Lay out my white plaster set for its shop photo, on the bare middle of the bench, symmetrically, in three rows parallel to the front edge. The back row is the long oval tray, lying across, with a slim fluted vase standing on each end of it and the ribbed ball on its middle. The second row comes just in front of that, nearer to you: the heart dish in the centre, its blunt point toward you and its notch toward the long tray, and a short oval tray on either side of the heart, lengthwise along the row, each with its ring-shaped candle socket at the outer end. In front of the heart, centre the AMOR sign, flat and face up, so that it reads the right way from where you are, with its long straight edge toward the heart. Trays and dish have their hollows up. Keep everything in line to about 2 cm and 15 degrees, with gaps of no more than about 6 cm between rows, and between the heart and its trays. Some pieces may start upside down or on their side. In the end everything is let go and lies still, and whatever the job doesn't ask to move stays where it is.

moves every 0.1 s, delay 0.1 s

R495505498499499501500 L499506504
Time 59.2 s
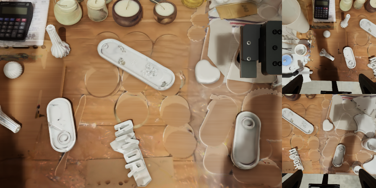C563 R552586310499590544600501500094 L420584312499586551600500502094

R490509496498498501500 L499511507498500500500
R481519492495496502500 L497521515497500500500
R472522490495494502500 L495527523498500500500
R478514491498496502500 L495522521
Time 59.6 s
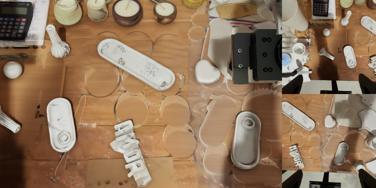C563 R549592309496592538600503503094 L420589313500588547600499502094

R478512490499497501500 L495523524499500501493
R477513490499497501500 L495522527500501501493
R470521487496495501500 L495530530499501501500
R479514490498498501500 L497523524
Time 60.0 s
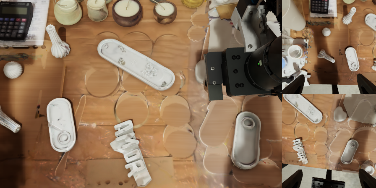C563 R540599306491595531599506511094 L419598319501590543600498502088

R480514491498498500494 L497523524499501502495
R478515491498498500494 L496523526500501502495
R472521487496496500500 L495531529498501502500
R479516490498498500500 L495527523
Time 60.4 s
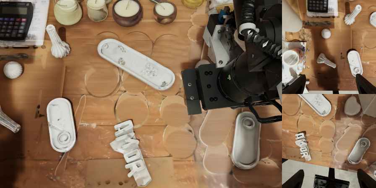C563 R532607303489596524598507517089 L418607325501592540600498501084

R480516490498499499500 L496526524499500502500
R478517491498498499500 L496526525499500502500
R472523488496497498500 L495532529498501502500
R480516491497499499500 L496527523
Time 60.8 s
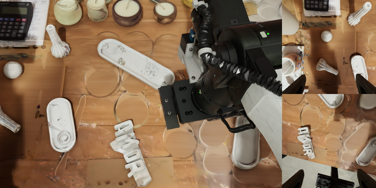C563 R524614300488598517597508522089 L417616331501593536600498501084

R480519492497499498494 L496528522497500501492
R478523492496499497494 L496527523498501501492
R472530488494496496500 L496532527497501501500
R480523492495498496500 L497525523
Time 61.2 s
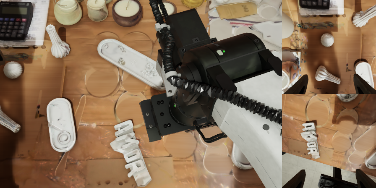C563 R517619297489598514596507527084 L416625336502595532600498501077

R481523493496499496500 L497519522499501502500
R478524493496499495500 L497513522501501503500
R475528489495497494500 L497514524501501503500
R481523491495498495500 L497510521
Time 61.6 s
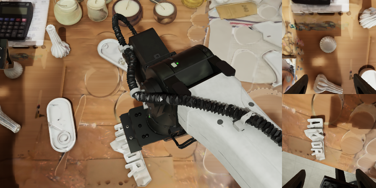C563 R508628294492599506594505533084 L415636340503596527600497500077

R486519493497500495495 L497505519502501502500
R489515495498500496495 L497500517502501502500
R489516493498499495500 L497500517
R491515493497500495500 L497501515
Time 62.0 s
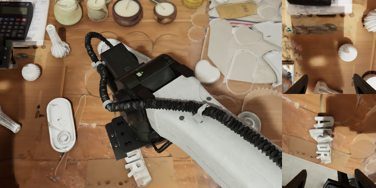C563 R502634292495600503593504537080 L415639343502597526600498500077

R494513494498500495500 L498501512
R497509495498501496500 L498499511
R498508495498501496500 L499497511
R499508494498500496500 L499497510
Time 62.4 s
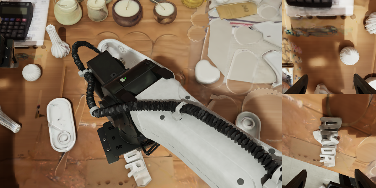C563 R498637291496600502592503538080 L415641345502597526600498500077

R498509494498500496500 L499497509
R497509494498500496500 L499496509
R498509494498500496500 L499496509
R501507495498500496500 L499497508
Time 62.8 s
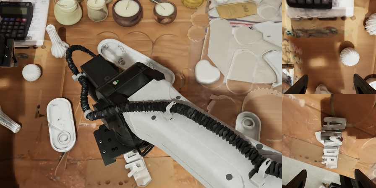C563 R496639291497600501592502539080 L415641345502596526600498500077

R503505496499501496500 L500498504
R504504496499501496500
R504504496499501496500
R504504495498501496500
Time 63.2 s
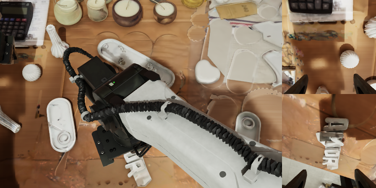C563 R496639291497600501592502540080 L415640347501596527600499500077

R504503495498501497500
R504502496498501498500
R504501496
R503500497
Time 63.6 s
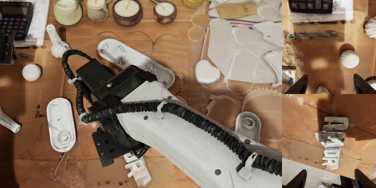C563 R496640290499600501592501539080 L414640347501596527600499499077

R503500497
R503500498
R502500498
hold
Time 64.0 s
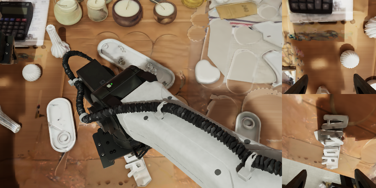C563 R497640290500600500592500539080 L414640347501596527600499499077

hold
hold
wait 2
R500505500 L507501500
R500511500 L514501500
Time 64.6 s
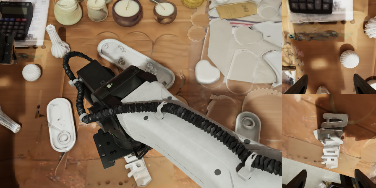C563 R497641289500600499592500539080 L415640347501596527600499499077

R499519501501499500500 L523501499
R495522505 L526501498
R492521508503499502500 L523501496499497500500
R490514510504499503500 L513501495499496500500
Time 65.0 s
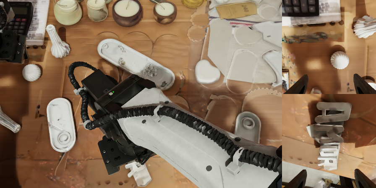C563 R499646287503600496592499539080 L422640348502596527600500495077

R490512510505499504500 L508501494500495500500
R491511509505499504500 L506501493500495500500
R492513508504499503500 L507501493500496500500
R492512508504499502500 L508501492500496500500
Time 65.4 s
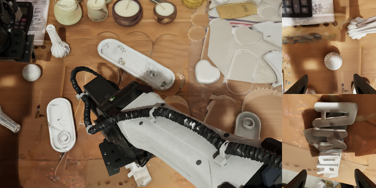C563 R499650287503600497592499539080 L426640348501596527600500496077

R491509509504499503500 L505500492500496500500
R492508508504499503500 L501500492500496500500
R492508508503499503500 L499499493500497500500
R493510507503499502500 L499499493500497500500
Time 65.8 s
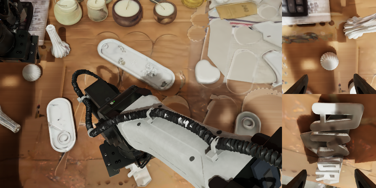C563 R498653288502600497592499539080 L428640348501596527600500496077

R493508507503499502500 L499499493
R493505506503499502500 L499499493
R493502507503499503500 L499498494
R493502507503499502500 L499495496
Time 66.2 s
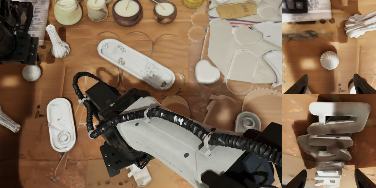C563 R498655288502600497592499539080 L428642347501597525600500498077

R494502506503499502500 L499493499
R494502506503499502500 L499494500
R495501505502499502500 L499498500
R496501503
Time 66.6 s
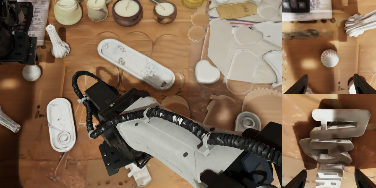C563 R497655289501600499592499539080 L428640346500596527600500499077

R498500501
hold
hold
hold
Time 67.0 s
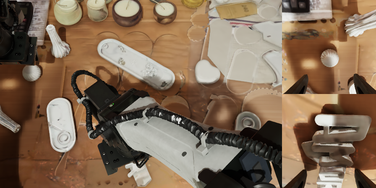C563 R497655290501600500592500539080 L428640346500596527600500499077

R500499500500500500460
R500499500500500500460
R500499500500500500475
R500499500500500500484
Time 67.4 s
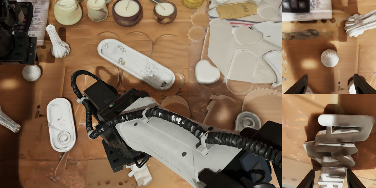C563 R497655290500600500592500539053 L428640346500596527600500499077

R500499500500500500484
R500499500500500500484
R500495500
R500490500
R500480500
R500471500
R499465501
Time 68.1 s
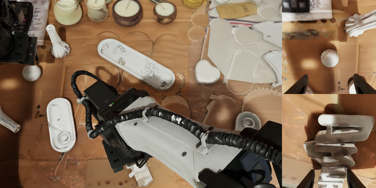C563 R497655289502600499592499539053 L428640346500596527600500499077

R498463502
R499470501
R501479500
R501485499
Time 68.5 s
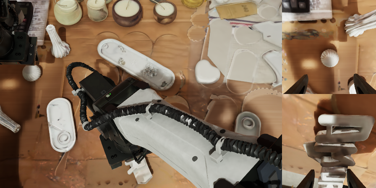C563 R497649290502600499592499539053 L428640346500596527600500499077

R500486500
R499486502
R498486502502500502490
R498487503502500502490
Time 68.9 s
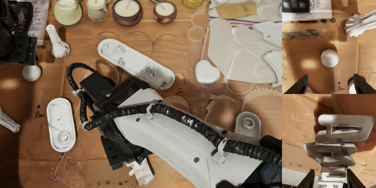C563 R497648289502600498592499539053 L428640346500596527600500499077

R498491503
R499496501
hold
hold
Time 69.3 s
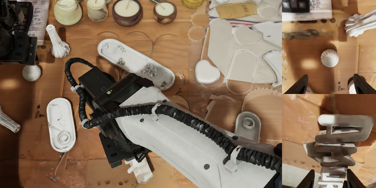C563 R497645289501600499592500539053 L428640346500596527600500499077

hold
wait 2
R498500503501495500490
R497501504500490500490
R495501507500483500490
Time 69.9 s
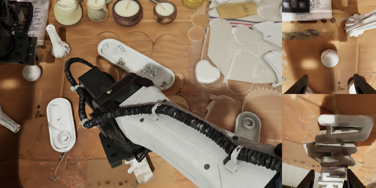C563 R497645290501600500591500541053 L428640346500596527600500499077

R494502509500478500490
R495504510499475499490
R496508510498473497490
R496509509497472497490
